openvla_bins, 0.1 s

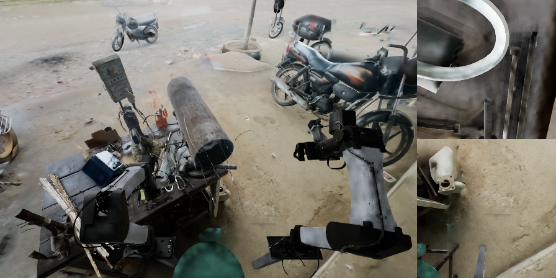R 398 62 668, -1 26 96, 100 -2 2, 95. L -265 283 832, 2 66 75, 47 65 -59, 4. Camera 850, -2 -66 -75

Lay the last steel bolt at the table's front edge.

128 128 128 128 128 128 255 128 128 128 128 128 128 0
